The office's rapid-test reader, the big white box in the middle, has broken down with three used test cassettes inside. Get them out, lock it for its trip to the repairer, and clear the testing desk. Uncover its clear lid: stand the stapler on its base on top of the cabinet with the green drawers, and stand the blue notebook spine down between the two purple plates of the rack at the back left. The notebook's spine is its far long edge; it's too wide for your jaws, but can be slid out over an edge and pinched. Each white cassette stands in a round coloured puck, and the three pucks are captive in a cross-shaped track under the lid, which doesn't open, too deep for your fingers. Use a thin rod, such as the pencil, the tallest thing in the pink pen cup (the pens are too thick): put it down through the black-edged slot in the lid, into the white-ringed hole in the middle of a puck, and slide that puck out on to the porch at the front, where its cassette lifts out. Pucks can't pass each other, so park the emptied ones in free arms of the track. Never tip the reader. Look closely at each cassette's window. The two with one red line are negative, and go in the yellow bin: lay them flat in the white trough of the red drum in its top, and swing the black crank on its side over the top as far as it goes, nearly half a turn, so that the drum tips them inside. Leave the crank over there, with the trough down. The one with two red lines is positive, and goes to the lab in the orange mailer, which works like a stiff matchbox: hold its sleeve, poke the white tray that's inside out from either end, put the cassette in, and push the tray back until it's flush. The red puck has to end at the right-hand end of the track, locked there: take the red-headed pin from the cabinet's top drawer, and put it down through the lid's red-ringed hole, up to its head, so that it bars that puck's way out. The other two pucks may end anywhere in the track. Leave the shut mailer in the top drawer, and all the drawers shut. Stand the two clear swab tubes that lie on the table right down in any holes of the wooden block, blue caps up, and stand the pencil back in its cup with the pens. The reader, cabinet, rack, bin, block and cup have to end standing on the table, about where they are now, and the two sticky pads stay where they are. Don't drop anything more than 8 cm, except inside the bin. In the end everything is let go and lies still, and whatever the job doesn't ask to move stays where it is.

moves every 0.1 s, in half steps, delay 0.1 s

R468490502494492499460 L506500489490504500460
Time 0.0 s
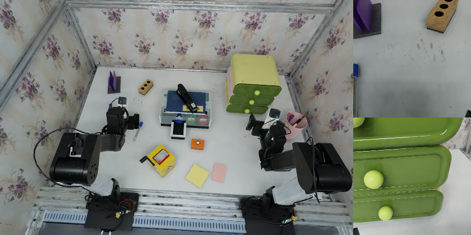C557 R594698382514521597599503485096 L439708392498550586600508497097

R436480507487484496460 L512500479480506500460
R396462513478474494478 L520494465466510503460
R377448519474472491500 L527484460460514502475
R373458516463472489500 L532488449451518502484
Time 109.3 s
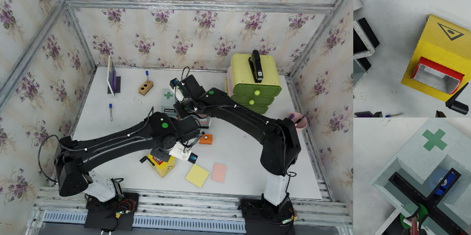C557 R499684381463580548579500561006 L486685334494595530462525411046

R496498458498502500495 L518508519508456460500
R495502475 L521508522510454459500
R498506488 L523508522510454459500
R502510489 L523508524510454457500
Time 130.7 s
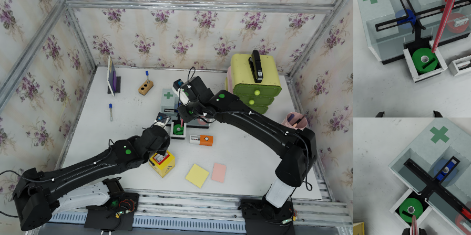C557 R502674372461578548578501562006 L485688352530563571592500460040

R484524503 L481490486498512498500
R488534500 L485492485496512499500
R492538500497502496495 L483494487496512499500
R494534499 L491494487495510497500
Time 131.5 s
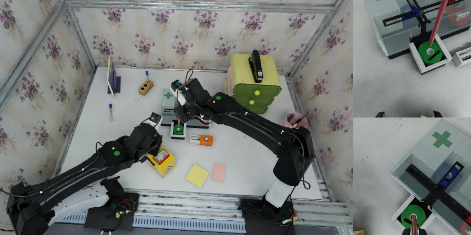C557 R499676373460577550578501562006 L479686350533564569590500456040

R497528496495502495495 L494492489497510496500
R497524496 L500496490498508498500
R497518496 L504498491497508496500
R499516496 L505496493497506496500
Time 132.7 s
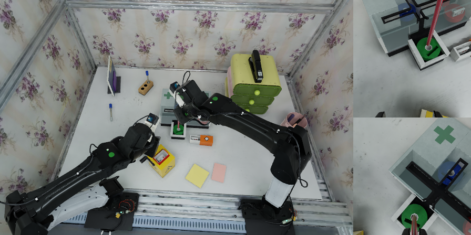C557 R499679373461578549579501561006 L478686348536565567588499453040

R502504498 L500494502
L500494502
L502494502
L502494502
L502494502
hold
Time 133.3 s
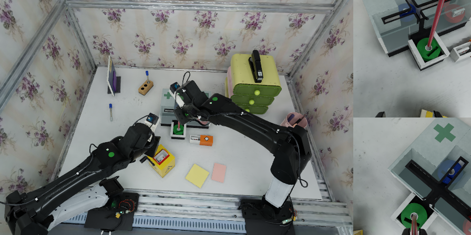C557 R499680373462579549579501561006 L478685348536565567588499453040

hold
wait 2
R498508500
R498518502
R497528505497500496495
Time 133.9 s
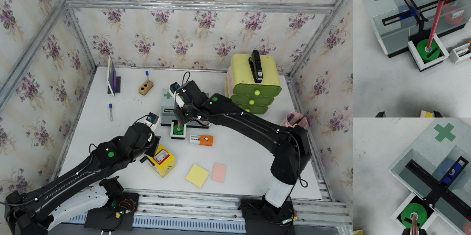C557 R499680373462579548579501561006 L478685348537564567588499453040

R493532507
R493520514
R496520519
R500508529504500499495
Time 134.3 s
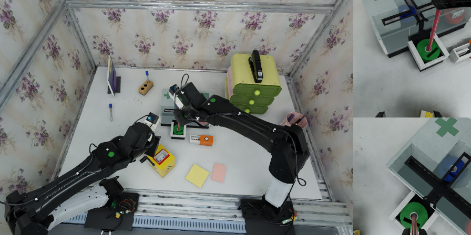C557 R499684373463580547579500561006 L478685348536564567588499453040

R504494538510498500495
R504496548508498500495
R506498560506498499495
R504500560500498500495
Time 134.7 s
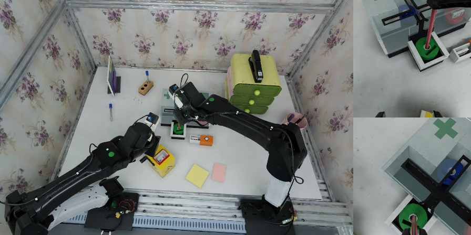C557 R499684376463580548579499561006 L478685348536565567588499453040

R505500556496496499495
R504500548494496499495
R503500544494496499495
R503498536
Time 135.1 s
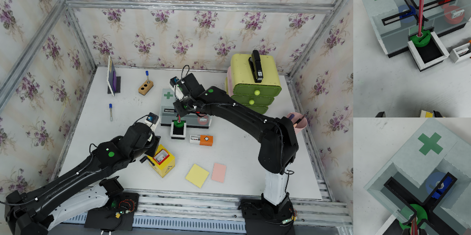C557 R499684385464580548580500560006 L478685348536565567588499453040

R502496530498496500495
R497498517
R491500508
R485502505
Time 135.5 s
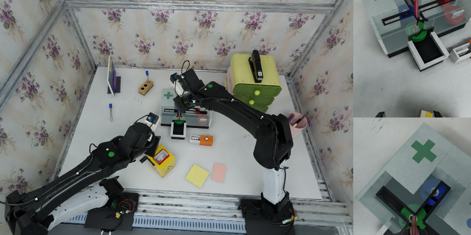C557 R499684389464580548580500560006 L478685348536565567588499453040

R478502504
R475502507
R472502504
R470502502
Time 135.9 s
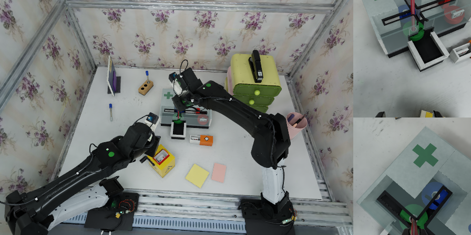C557 R497684390464580548580500560006 L478685348536565567588499453040

R469500500
R474500501
R478500500
R490496502
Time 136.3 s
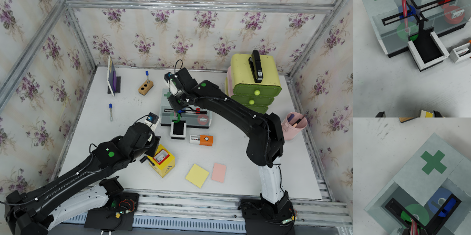C557 R493684391464580548579499561006 L478685348536565567588499453040

R498492502
R504482501501500504495
R506470499503500505495
R509460494504500507495
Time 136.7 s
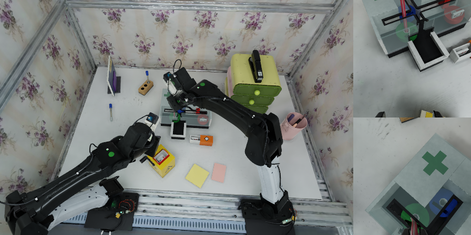C557 R493684391464580547579499561006 L478685348536565567588499453040

R512450489504500507495
R514440489504500507495
R514430489504498507495
R517426493506498507495
R519420492506496509495
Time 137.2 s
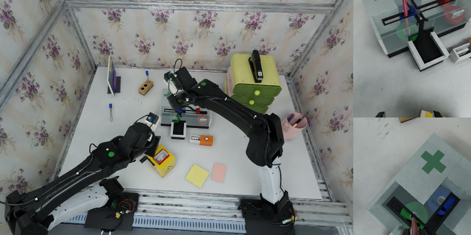C557 R494683390465580548579499561006 L478685348536565567588499453040

R523426493506496509495
R525432493506496509495
R523438493506496509495
R523446493506496509495
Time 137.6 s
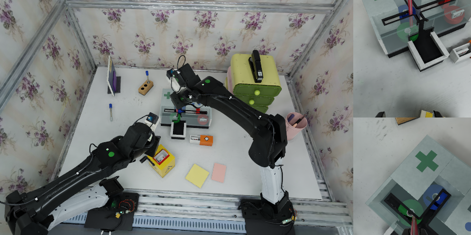C557 R496679390465580548580499560006 L478685348536565567588499453040

R521456494506496507495
R521462494504496507495
R518462496506496507495
R513462495506496507495
